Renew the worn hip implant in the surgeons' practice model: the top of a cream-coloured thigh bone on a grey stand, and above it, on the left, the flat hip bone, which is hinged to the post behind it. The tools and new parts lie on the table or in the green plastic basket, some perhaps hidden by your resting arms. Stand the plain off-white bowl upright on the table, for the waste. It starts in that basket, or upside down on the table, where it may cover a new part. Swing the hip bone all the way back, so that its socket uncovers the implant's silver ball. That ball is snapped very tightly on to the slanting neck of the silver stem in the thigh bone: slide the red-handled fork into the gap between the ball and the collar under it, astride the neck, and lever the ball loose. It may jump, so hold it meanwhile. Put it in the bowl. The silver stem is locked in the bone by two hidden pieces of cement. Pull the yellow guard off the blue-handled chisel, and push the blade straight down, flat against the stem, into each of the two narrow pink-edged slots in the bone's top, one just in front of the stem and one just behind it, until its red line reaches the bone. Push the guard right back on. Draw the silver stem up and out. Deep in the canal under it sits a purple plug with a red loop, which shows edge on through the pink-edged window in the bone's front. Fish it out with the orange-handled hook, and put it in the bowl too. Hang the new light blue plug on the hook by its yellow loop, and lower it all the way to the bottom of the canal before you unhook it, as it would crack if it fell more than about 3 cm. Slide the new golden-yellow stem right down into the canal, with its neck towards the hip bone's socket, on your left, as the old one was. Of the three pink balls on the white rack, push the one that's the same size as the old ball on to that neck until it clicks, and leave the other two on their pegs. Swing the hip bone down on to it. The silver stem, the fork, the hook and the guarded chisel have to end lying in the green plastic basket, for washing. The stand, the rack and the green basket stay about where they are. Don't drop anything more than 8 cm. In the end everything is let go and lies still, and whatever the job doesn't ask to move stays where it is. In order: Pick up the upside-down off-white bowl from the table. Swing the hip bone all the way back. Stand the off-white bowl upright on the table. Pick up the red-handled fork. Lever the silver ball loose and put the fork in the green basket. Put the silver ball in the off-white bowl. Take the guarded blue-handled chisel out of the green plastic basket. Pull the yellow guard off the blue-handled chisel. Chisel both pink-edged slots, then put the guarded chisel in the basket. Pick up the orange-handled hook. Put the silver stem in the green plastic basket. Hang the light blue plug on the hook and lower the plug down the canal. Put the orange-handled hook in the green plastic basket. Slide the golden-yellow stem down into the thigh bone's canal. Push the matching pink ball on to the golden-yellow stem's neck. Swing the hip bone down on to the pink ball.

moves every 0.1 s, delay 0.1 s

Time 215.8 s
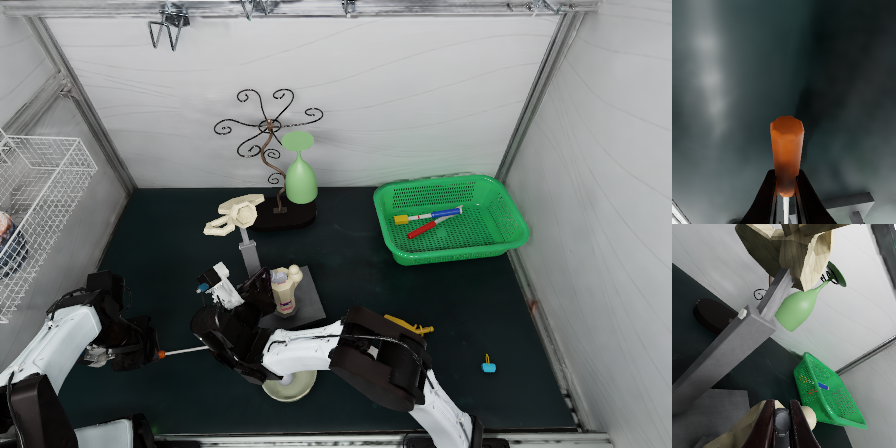C549 R462674367518506598568427492012 L403708336516598510482492598016

R504425499505499509490
R504425499505499509490
R504425499505499509490
R504426498505498510490
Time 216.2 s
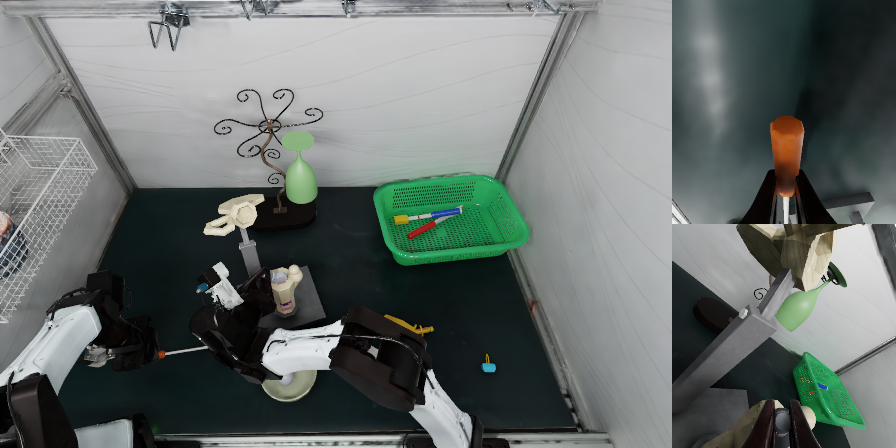C549 R461674367518506598566425493012 L403708336516598510482492598016

R504427498506499511490
R505428497506499512490
R507430497507501514490
R508422496508501517490
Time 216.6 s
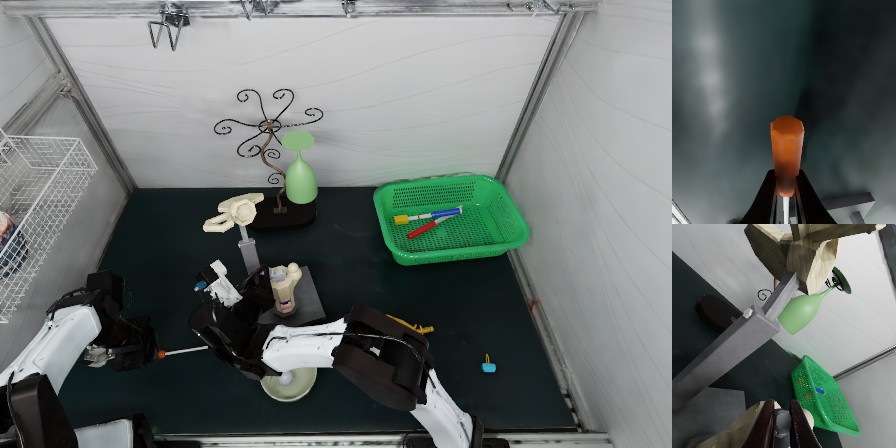C549 R461672368516507598563422496013 L403708336516598510482492598016

R508422496509502519490
R511462500506502514490
R501532503498501496490
R484582507492498481490
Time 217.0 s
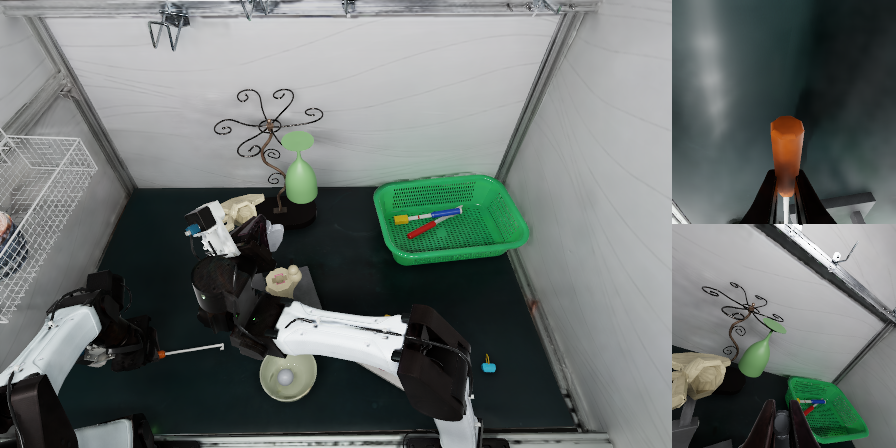C549 R467628364519498598586451483012 L403708336516598510482492598016

R477592509491497477490
R478589508491496479490
R479587508491496480490
R480580507492496482490
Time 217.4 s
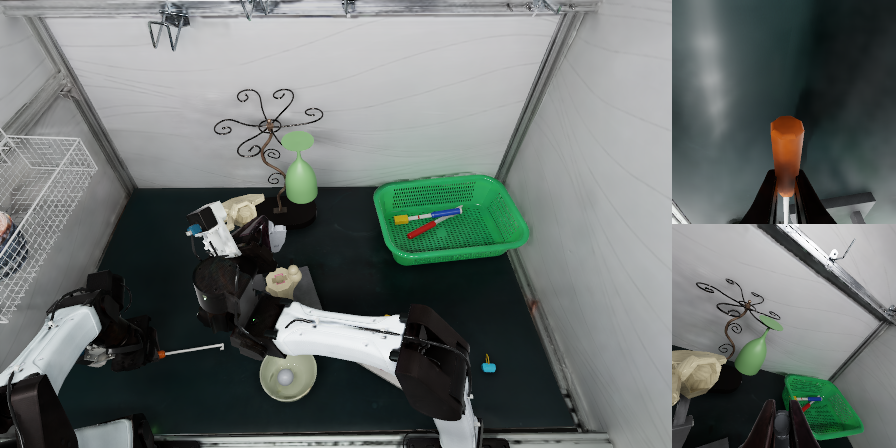C549 R466634365520499598582446483012 L403708336516598510482492598016

R485566506494496486490
R491547504496497491490
R497527502498499496490
R500509501
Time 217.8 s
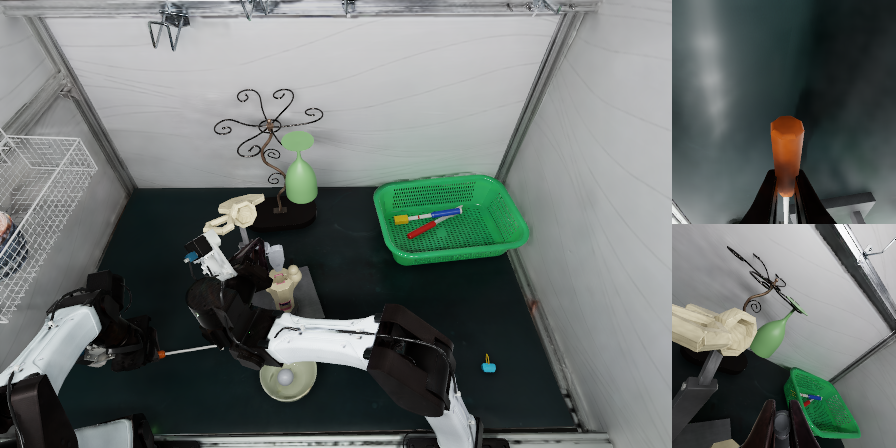C549 R462650366516502599574434489012 L403708336516598510482492598016

R502501500
R502500499
hold
hold
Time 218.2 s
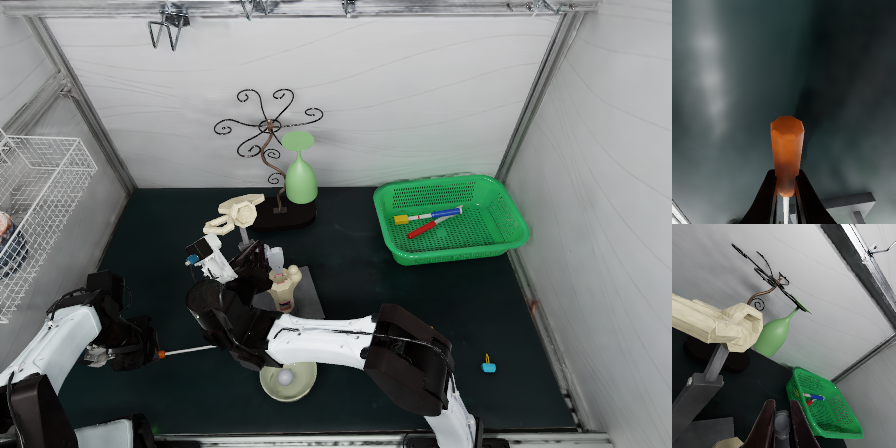C549 R462651366516502599575435489012 L403708336516598510482492598016

hold
hold
hold
R506495501500501503490
R511491502500501507490
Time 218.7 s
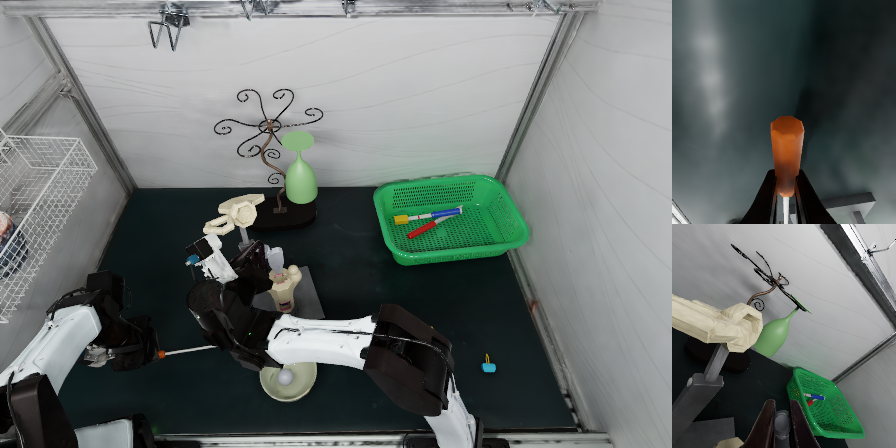C549 R462651366516502599576436489012 L403708336516598510482492598016

R523481503500500512490
R534470503499500517490
R542461504498500521490
R545460505497500523490
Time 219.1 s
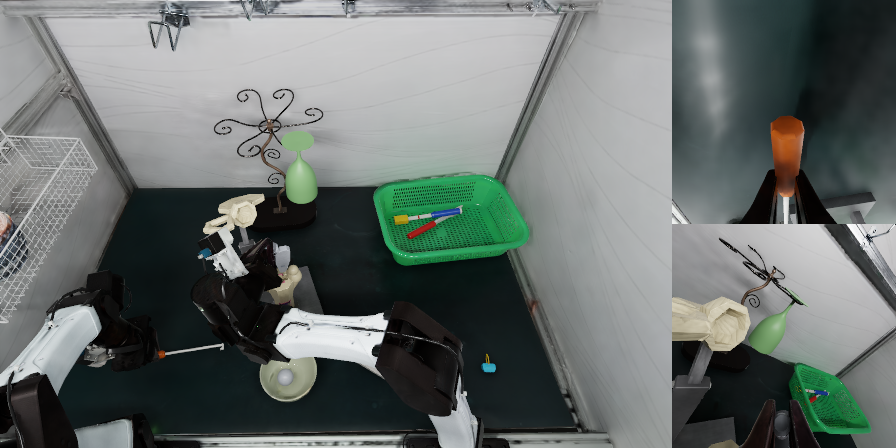C549 R469647368517505598583445489012 L403708336516598510482492598016

R537470505496499519490
R535479508494498518490
R535484510493498517490
R536484510492498517490
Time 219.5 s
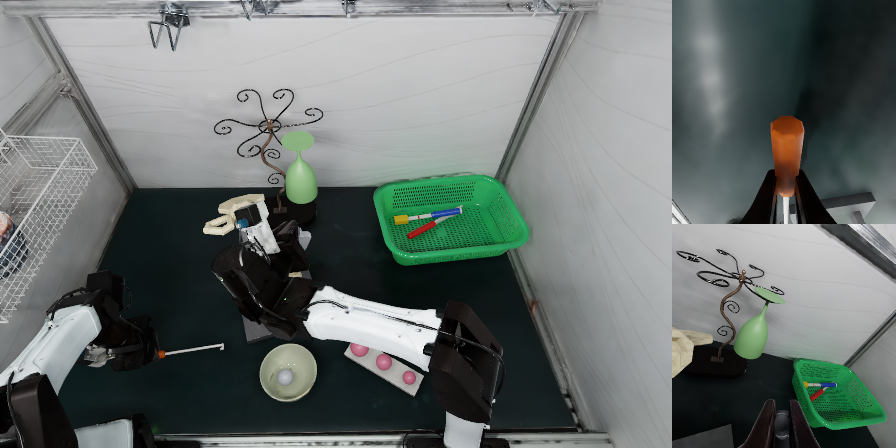C549 R481641373517514598591459490012 L403708336516598510482492598016

R539483512492499518490
R539483513492499519490
R539485514492499518490
R538489515492499517490
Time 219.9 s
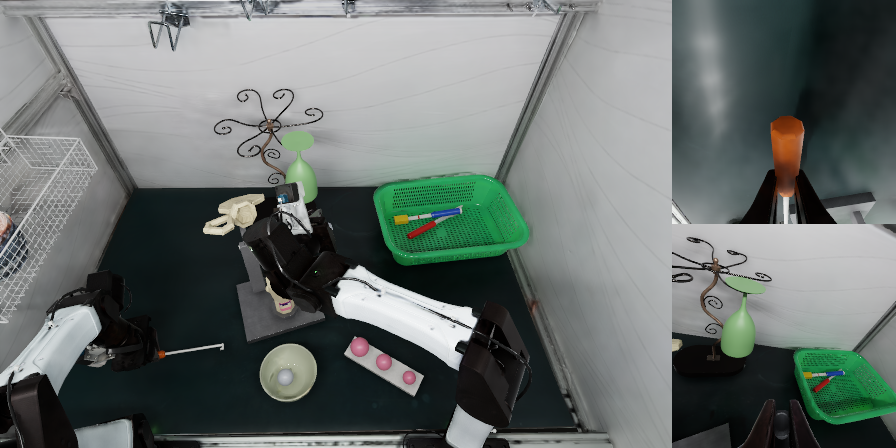C549 R492639378517523596595471490012 L403708336516598510482492598016

R537492515492499516490
R535493514492498516490
R535495514492499516490
R534497514492499515490
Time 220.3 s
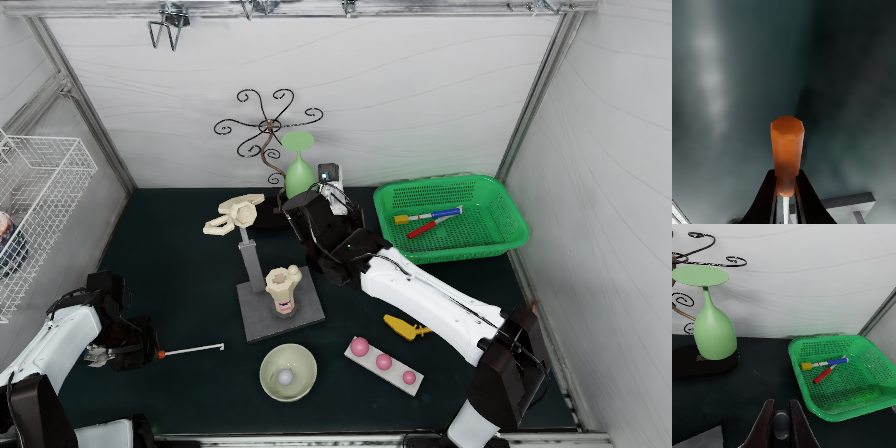C549 R506641386517535592598482489012 L403708336516598510482492598016

R533498514492499515490
R519493507495498512490
R518493507495498512490
R520494509495498512490
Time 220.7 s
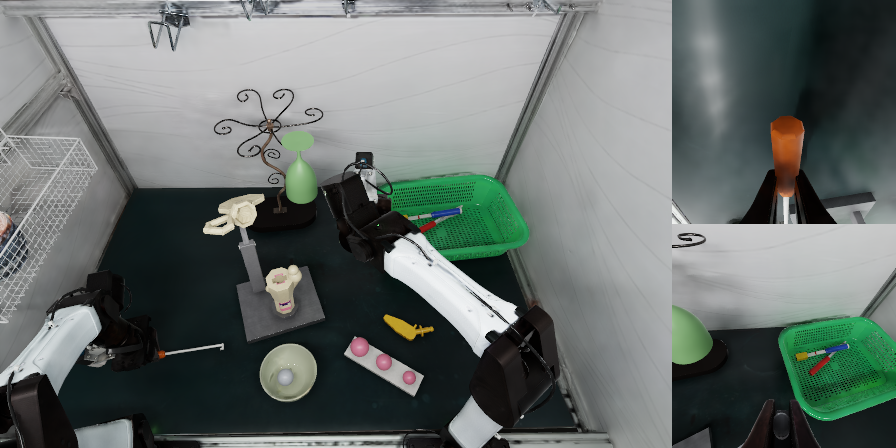C549 R517646393515547587599491487012 L403708336516598510482492598016

R527498514494499512490
R522496510496500510490
R518500510495499509490
R516505512494498510490
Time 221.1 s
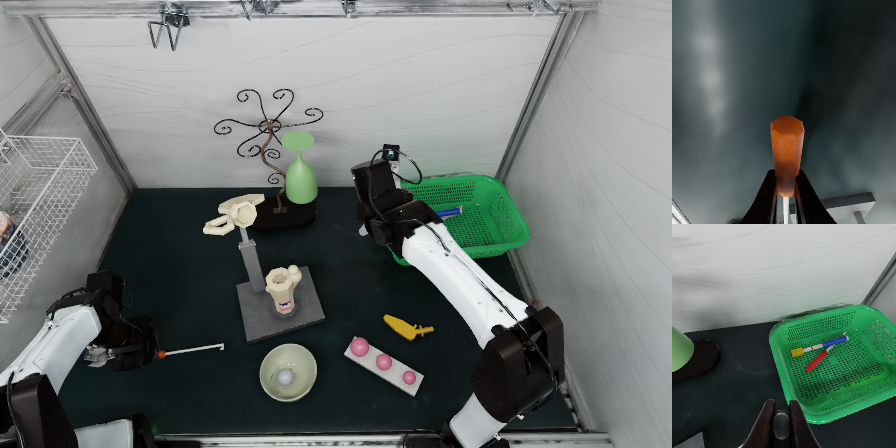C549 R527647398514553583599499484012 L403708336516598510482492598016

R522510517493499511490
R519508514494500508490
R516510513494499508490
R515510514493499509490
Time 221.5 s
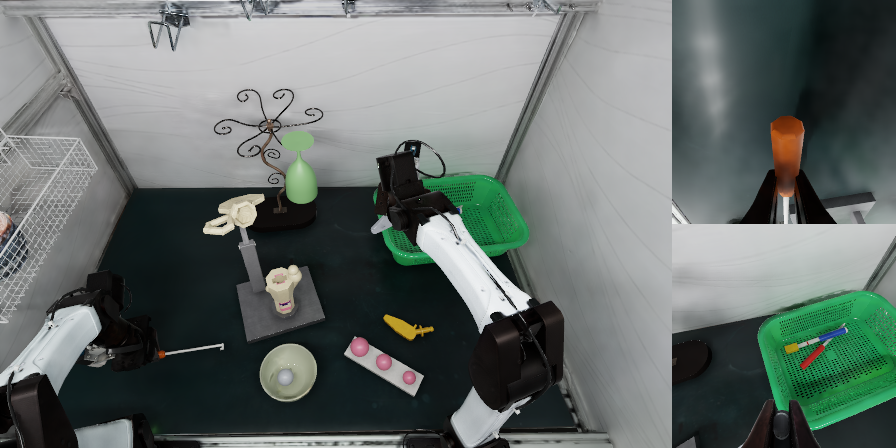C549 R536652402513560579598504481012 L403708336516598510482492598016

R521512517493499510490
R518508514494500508490
R517511512494499508490
R516512513493499509490
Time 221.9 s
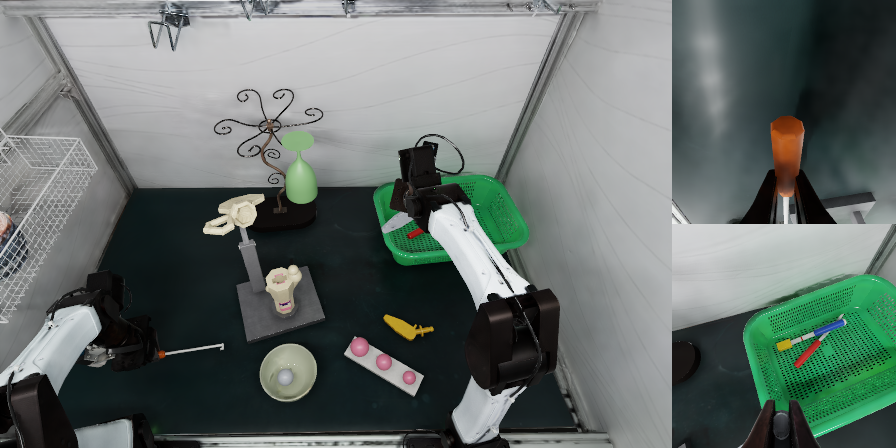C549 R545658408510568573597510477012 L403708336516598510482492598016

R520515516493499510490
R517511512494499508490
R516514510494499508490
R515515511493498508490
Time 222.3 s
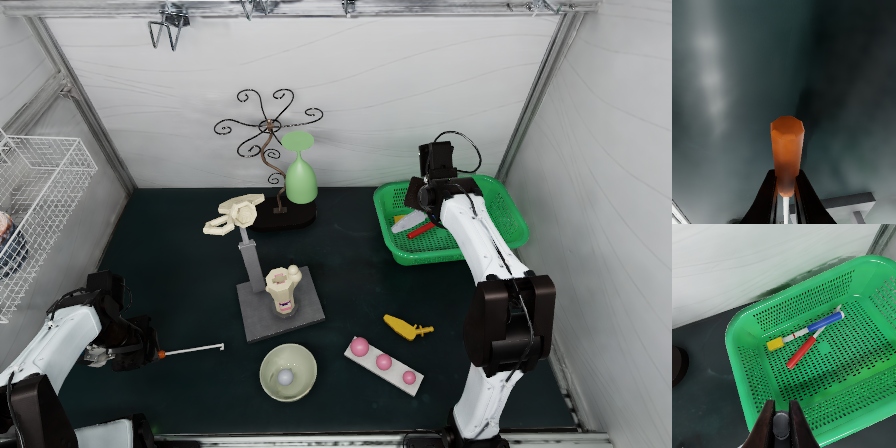C549 R554665412508574567595514473012 L403708336516598510482492598016

R519517515493498509490
R515513512494498507490
R516516509493498507490
R515517509493497508490
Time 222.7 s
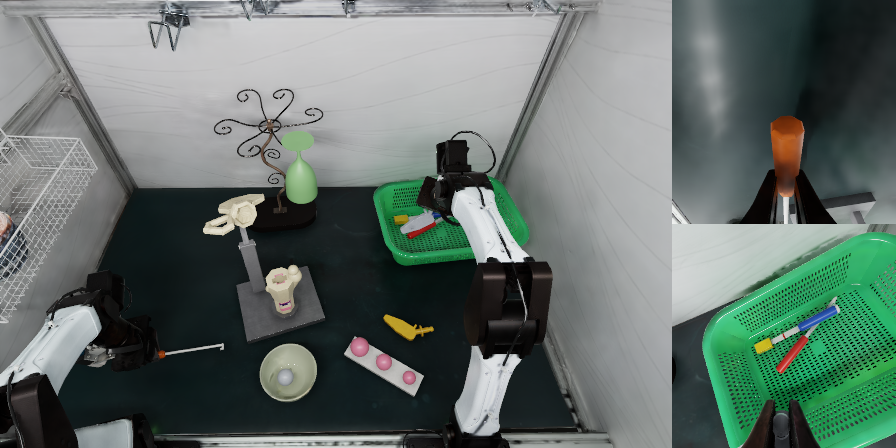C549 R562672417505579561593519469012 L403708336516598510482492598016

R518520513493497509490
R515516509494497507490
R516519508493497507490
R514519508493496508490
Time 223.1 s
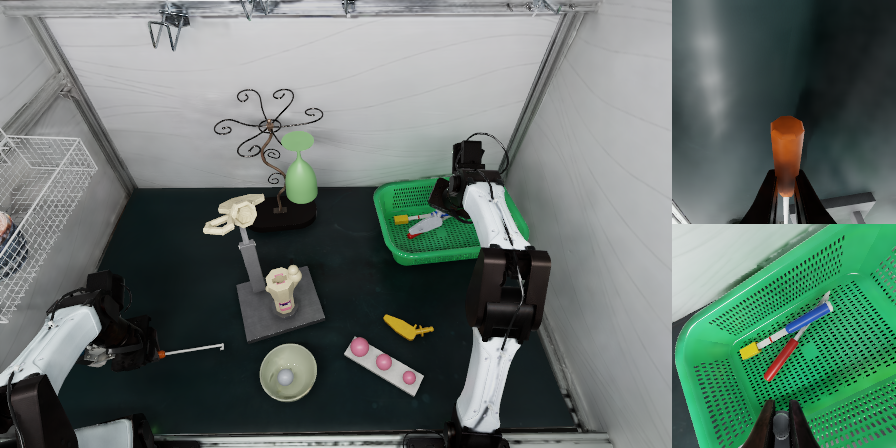C549 R570680421500583556591523465012 L403708336516598510482492598016

R517522511493496510490
R513518506494497508490
R514521504493497508490
R513522505493496509490
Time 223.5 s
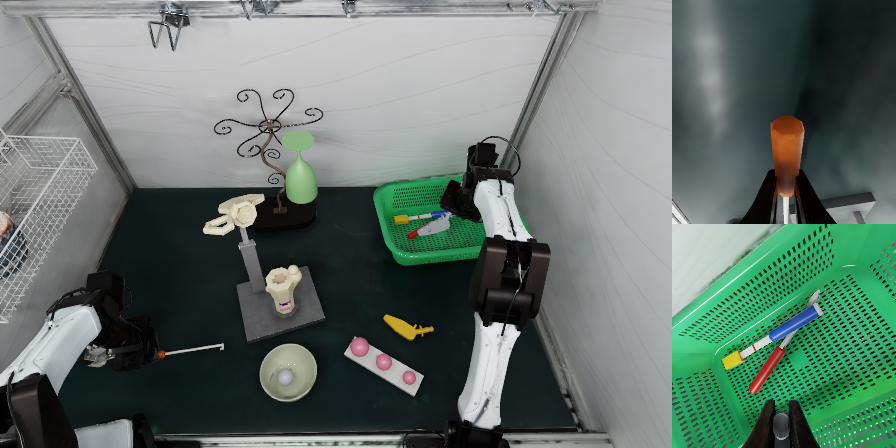C549 R577686424496586551589527463012 L403708336516598510482492598016

R516524510493496510490
R511521505494496509490
R510525500494496508490
R505523499495495508490
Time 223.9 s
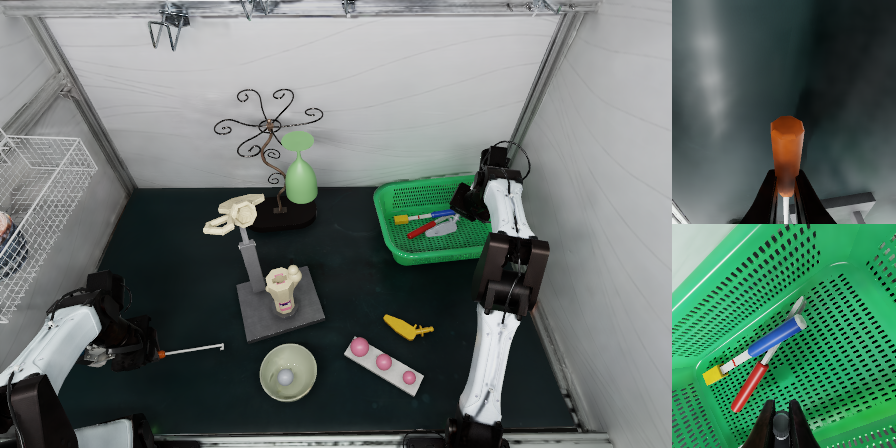C549 R585696428490588546587530460012 L403708336516598510482492598016

R504520503497495507490
R503518504497495507490
R500516501497496506490
R497513500498496505490
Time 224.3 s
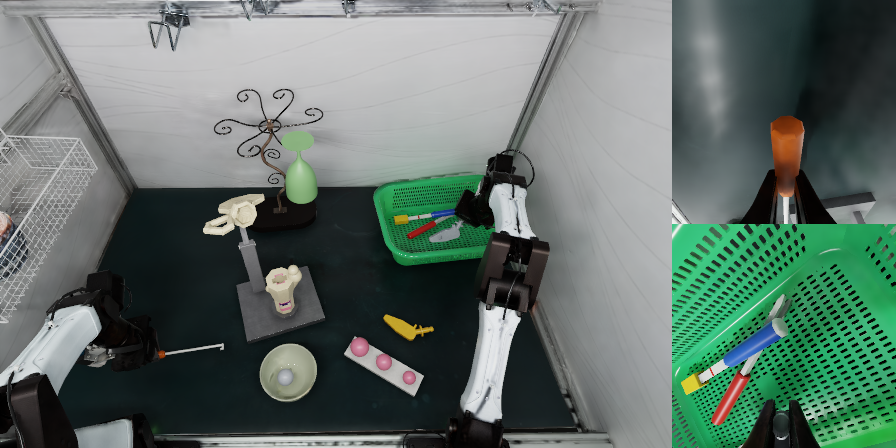C549 R588703430486589544586533460012 L403708336516598510482492598016

R495510499499496504490
R494509499499496504490
R495511500499497503490
R496513499499497503490
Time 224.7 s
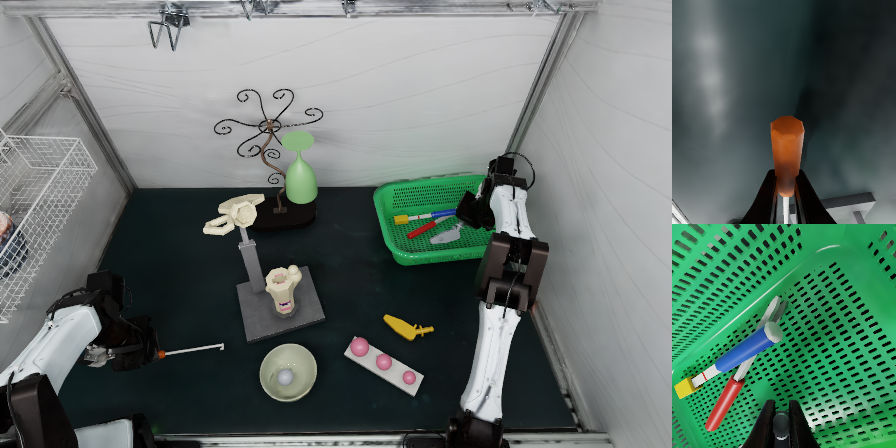C549 R589704430485589543586533461012 L403708336516598510482492598016

R495514498499497503490
R495515496498497504490
R495512496498497504490
R495508498499497503490
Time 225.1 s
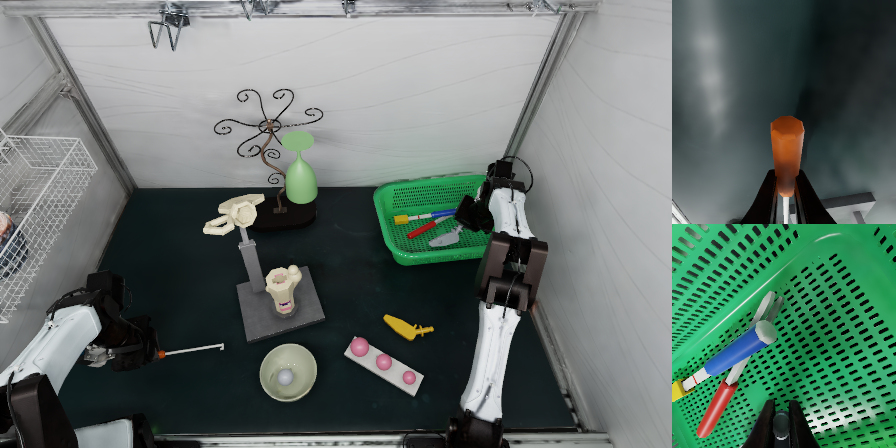C549 R589707430485589543585534460012 L403708336516598510482492598016

R495507498499497503490
R494507497499497503490
R494506497498497503490
R494505497498497503490
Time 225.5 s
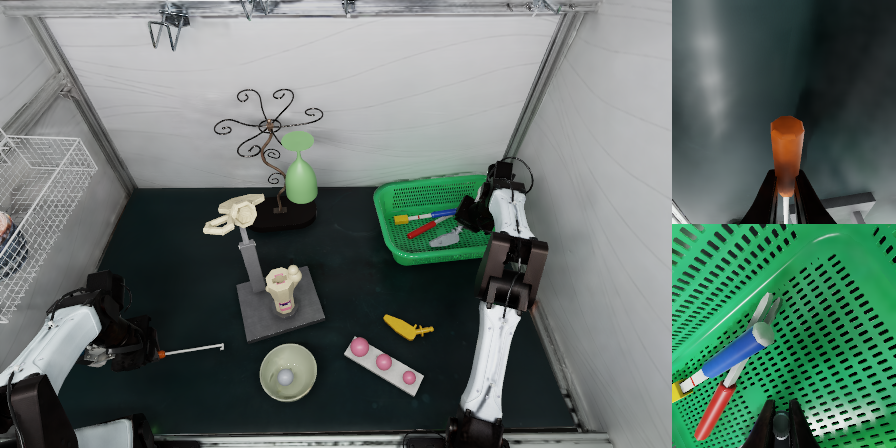C549 R589708430485589543585534461012 L403708336516598510482492598016

R494504497498497503490
R495504497498498502490
R496503497
R497503497
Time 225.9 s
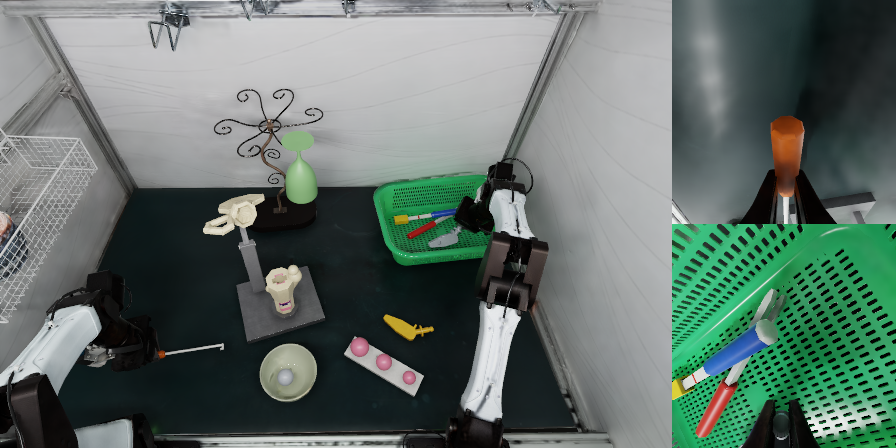C549 R588708430482589543586536462012 L403708336516598510482492598016

R498503497
R499502498
R500502498
R500502498
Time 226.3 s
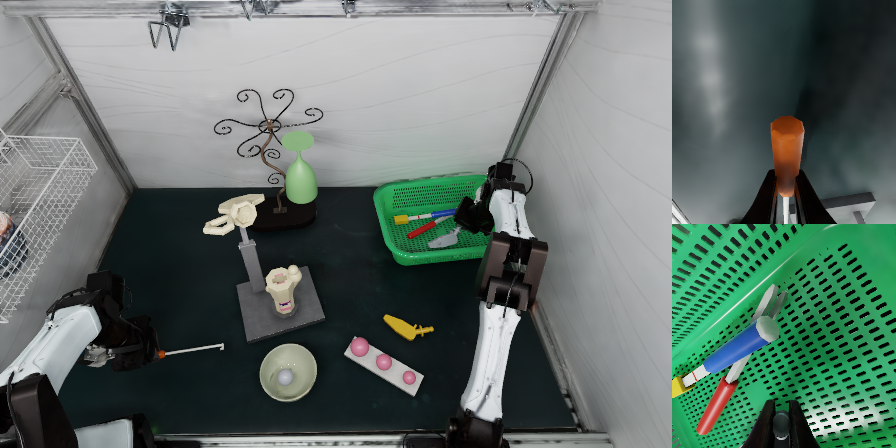C549 R588708430481589542585536462012 L403708336516598510482492598016

R501502499
R501502499
R501502499
R501502499
R501501499
R501501499
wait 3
R501501499500500500518
R500501499500500500518
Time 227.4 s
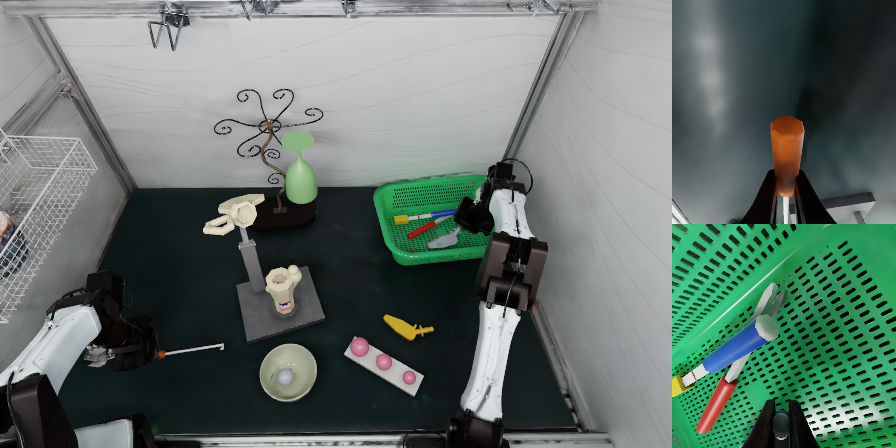C549 R588708430481589542585536462013 L403708336516598510482492598016

R500501500500500500515
R500498502
R501496503
R501496503
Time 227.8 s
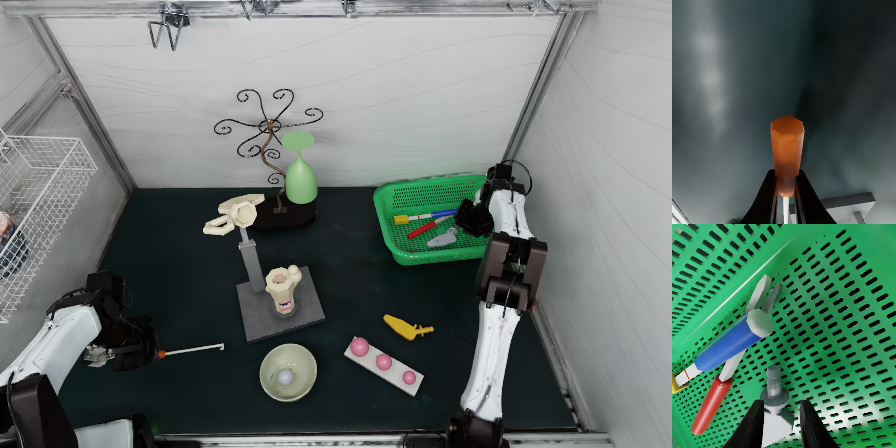C549 R588710429481590540585535461029 L403708336516598510482492598016

R500496502
R500496502
R500490497501499500500
R501483493
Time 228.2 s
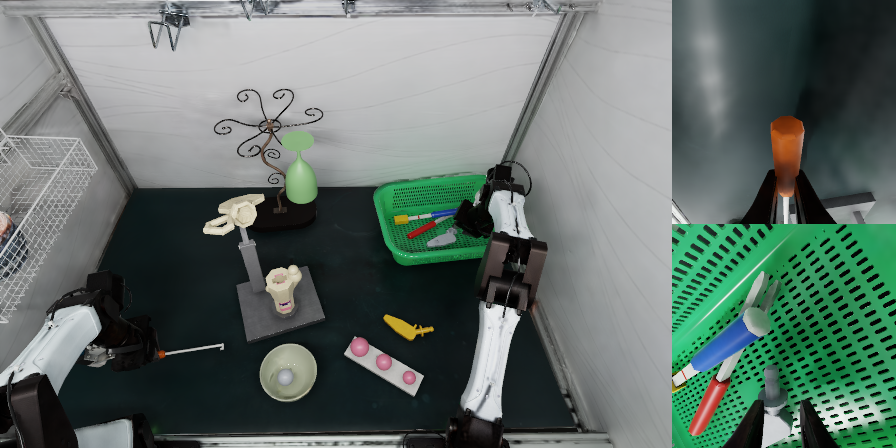C549 R588710428481590539585535461029 L403708336516598510482492598016

R503467485501498498500
R505451478502496496500
R506435467502494492500
R507425459503492488500
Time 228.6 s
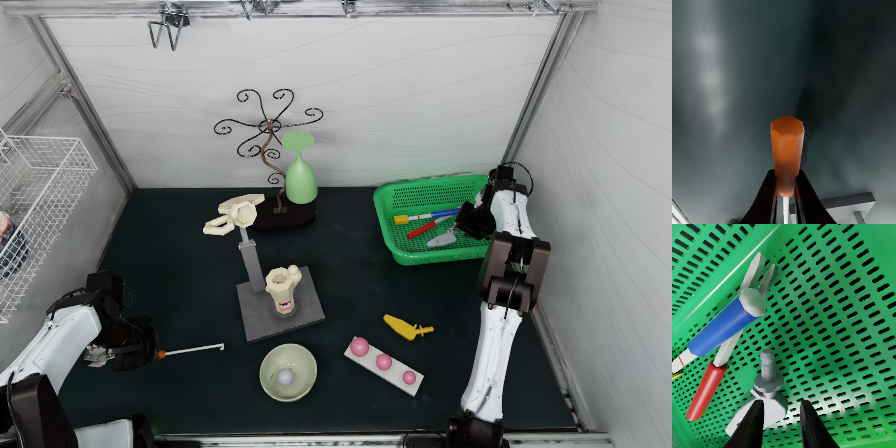C549 R588706423481591537587533464029 L403708336516598510482492598016

R505436453501491487500
R503452451499491488500
R503468451496492489500
R503481463496495492500
